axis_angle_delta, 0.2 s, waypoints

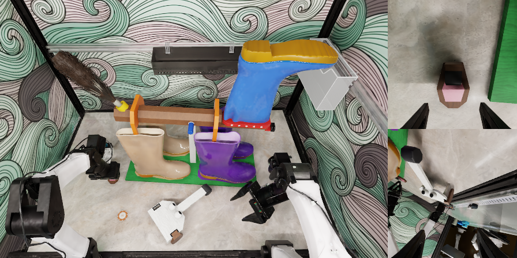R 130 -192 183, -5 67 -74, -78 -49 -39, 66. L 327 311 45, 25 1 -97, 2 -100 0, 64. Camera -127 -56 888, 64 1 -77, 0 -100 -1

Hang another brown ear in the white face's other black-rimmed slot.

right position: 0.0 0.0 0.0; rotation: -0.79 0.62 -0.02 0.3; gripper: 6.7
left position: 1.0 0.1 -2.6; rotation: 0.86 -0.11 0.50 0.3; gripper: 6.4
